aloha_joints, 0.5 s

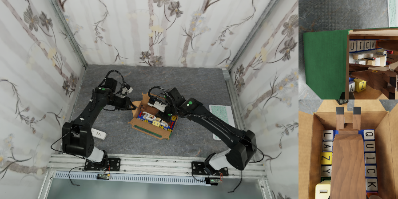R joints 45 87 76 -46 -15 -20, 245 -1 191, 19 55 -81, 93 -36 -3, 28. L joints -10 88 69 -55 47 -3, 286 139 168, 5 -73 -68, -25 -67 70, 3. Camera -122 33 974, 50 2 -86, 4 -100 0
[-0.166, 1.528, 1.211, -0.968, 0.812, -0.047, 0.04, 0.779, 1.516, 1.333, -0.803, -0.259, -0.341, 0.30]

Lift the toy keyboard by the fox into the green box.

[-0.166, 1.529, 1.211, -0.968, 0.814, -0.047, 0.00, 0.765, 1.508, 1.130, -0.553, -0.282, -0.368, 0.00]
